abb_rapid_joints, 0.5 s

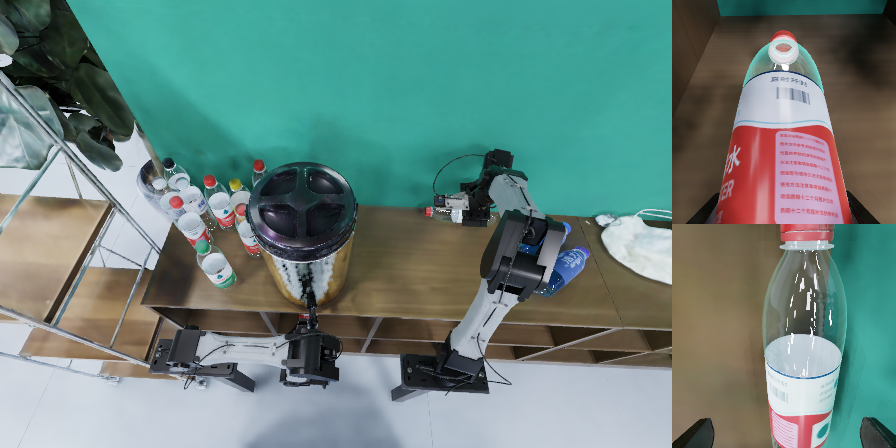R joints -13 113 90 -47 -2 -103, 442 -408 380, 33 -4 -94, 95 1 33, 82. L joints -89 178 61 35 -67 -81, 156 63 34, 92 -5 -40, -5 -100 1, 61. Camera -130 -30 1155, 54 1 -84, 5 -100 2
T_ROB_R: MoveAbsJ [-13.4,113.4,89.5,-46.9,-2.1,-102.8], vmax, fine, tool0;
T_ROB_R: g_MoveTo 81.8;
T_ROB_L: MoveAbsJ [-89.4,178.2,61.4,35.4,-66.5,-81.3], vmax, fine, tool0;
T_ROB_L: g_MoveTo 61.0;

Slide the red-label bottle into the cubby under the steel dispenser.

T_ROB_R: MoveAbsJ [-13.5,113.9,90.2,-46.9,-2.9,-103.2], vmax, fine, tool0;
T_ROB_R: g_MoveTo 83.0;
T_ROB_L: MoveAbsJ [-89.3,178.6,61.4,34.8,-67.6,-81.3], vmax, fine, tool0;
T_ROB_L: g_MoveTo 59.1;
